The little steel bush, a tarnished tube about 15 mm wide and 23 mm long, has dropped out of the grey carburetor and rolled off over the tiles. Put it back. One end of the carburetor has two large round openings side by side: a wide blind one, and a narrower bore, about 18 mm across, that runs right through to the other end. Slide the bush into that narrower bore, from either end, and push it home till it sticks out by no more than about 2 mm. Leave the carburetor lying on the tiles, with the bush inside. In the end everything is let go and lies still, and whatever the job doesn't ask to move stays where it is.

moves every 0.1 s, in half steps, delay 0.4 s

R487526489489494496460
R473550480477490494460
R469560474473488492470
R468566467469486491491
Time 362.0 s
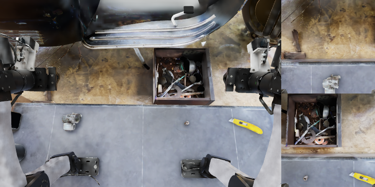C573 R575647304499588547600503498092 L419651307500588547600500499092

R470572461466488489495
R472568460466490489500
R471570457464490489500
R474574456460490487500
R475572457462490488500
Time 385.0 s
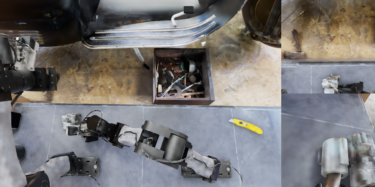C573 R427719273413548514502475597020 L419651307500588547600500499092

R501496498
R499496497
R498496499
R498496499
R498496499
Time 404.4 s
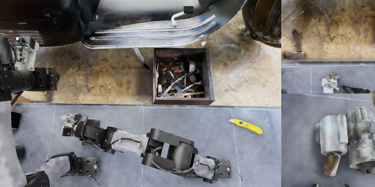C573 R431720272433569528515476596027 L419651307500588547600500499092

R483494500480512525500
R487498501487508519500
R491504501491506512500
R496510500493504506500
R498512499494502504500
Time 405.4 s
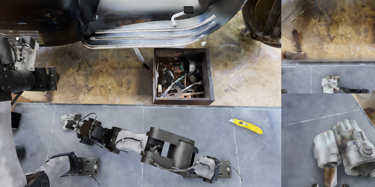C573 R429716272422558525530499595027 L419651307500588547600500499092

R504520500
R504514500
R501506498
R500502500
hold
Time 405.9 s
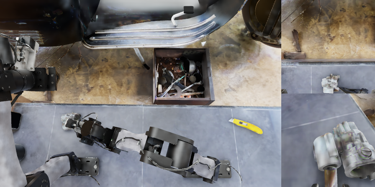C573 R428717273421557525531501595027 L419651307500588547600500499092

R497506501
R494510504501498498500
R492510504
R490504505
R490498505
R490498505
R490502505
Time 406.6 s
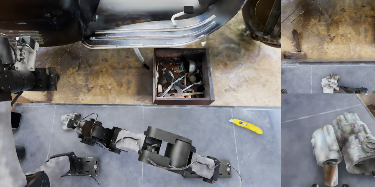C573 R429720273422558524531502595027 L419651307500588547600500499092

R490502503
R490500503
R492500504
R492502504
R493502502
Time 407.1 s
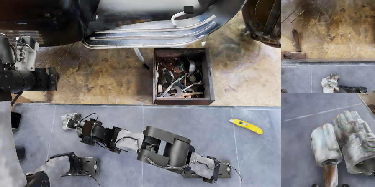C573 R429720273422558524531502595027 L419651307500588547600500499092

R495502502
hold
hold
hold
hold
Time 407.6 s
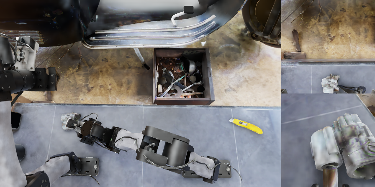C573 R428720273421557524531502595027 L419651307500588547600500499092

hold
hold
R503502499501500498495
R503500499500500500495
R503500499500500500482
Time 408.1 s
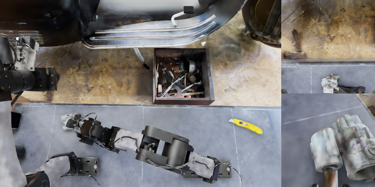C573 R427720273422557524530501595027 L419651307500588547600500499092

R503500497500500500485
R503502497500500500493
R501500496500500500494
R503500497500500500494
R503502497500500500494
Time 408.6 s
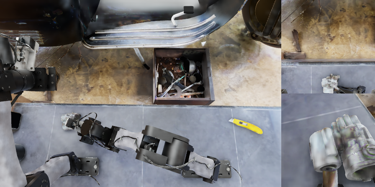C573 R427720274422557524530501595016 L419651307500588547600500499092

R506498496500500500504
R508496495
R513492494
R518488492
R520484492506498489500
R519480494513496477500
R518478498520494469500
R514476503524494464500
R512476502528494464500
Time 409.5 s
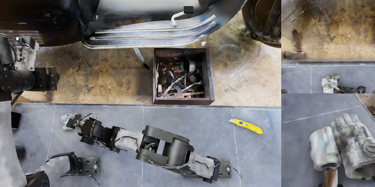C573 R428720273422557524530501595015 L419651307500588547600500499092

R514476503529494462500
R516476504529496462500
R515476506532496460500
R512476507531496462500
R510476508533494463500
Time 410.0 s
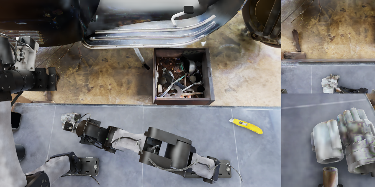C573 R429720273431567526524487596015 L419651307500588547600500499092

R505480510532494465500
R505488510532496465500
R505498508525498473500
R508502507518500481500
R507498509512502490500
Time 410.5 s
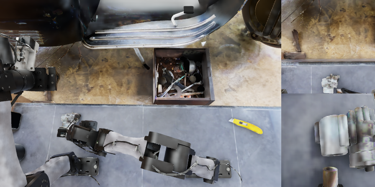C573 R431718272446577534514469594015 L419651307500588547600500499092

R498490512510502497500
R491484512508502501500
R488482510508502503500
R488484508506502502500
R492492504
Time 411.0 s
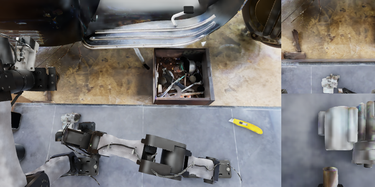C573 R433719272456581539506459591015 L419651307500588547600500499092

hold
R501504498
hold
hold
hold
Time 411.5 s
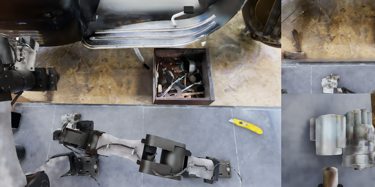C573 R431717274456579542507456590015 L419651307500588547600500499092

hold
R494500500
R489500502499500497500
R487500501
R487502501
R489504500
R492504499
R496502499
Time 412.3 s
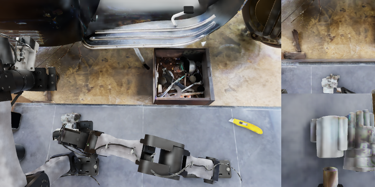C573 R430718274457579543507456589015 L419651307500588547600500499092

hold
hold
hold
hold
hold
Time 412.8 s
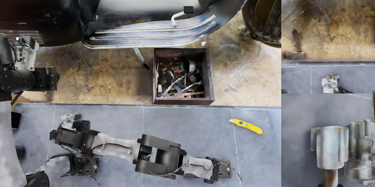C573 R428718274457580542506456590015 L419651307500588547600500499092

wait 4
R497500501
R494500500
R491500501
R489502500
R489504500
R492502499
hold
hold
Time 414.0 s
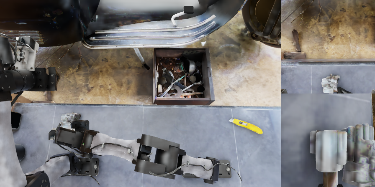C573 R427717274457580542506456590015 L419651307500588547600500499092

hold
hold
hold
R497500501
R493500502
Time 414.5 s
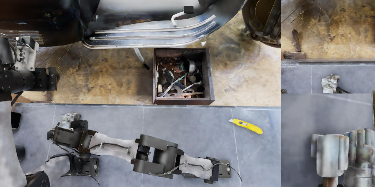C573 R426718274457580542506456590015 L419651307500588547600500499092

R491502501
R491502501
R494502500
R494500500
R493500502
R491500501
R494502500
hold
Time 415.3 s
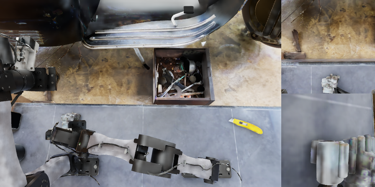C573 R424718274457580542506456590015 L419651307500588547600500499092

hold
hold
R500500500
R502502501501502503500
R502502501500502504500
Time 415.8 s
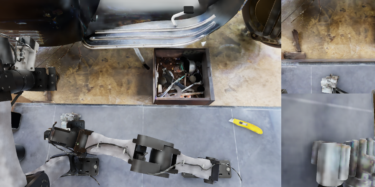C573 R423718274457580542506456590015 L419651307500588547600500499092

R504504500502502507500
R503504499501502509500
R504502500502502511500
R505500498500502511500
R510500497500502511500
R510500495499500508500
R512500496499500508500
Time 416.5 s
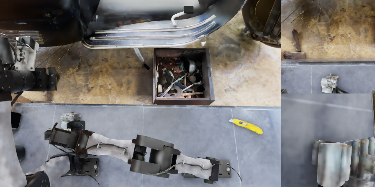C573 R422719274456579544508455589015 L419651307500588547600500499092

R512498496497500508500
R513498494497500508500
R513498494497500508500
R513498494498500506500
R513498494
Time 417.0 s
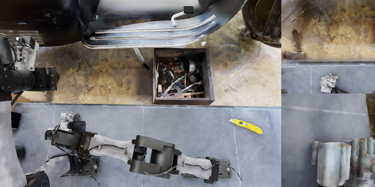C573 R421719275452574546513454588015 L419651307500588547600500499092

R515498495
R515498495
R515498495
R513498494
R510498495
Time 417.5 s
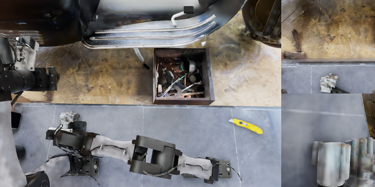C573 R421719275449572547516454588015 L419651307500588547600500499092

R506496496
R503496497
hold
hold
hold
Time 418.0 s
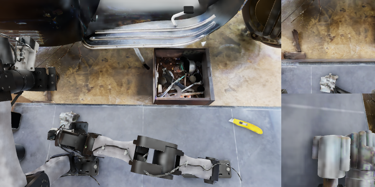C573 R423719274449572547516455588015 L419651307500588547600500499092

hold
hold
R498496499
R496496499
R497496501
R497496501
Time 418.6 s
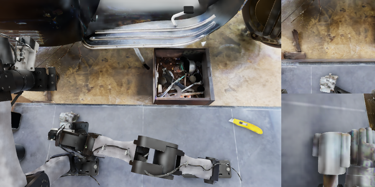C573 R423719274450573546515455588015 L419651307500588547600500499092

R502496501
R505498498
R511498498
R511496498
R511494498
R509488499502502505500
R504488501504502506500
R499484502502504507500
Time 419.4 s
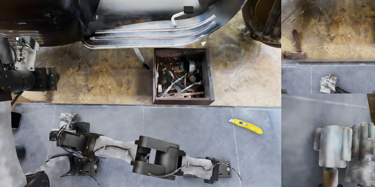C573 R425720273450574545514456589015 L419651307500588547600500499092

R497480501500506506500
R496480500495508507500
R496478499490512505500
R491480501488514504500
R488480504486516503500
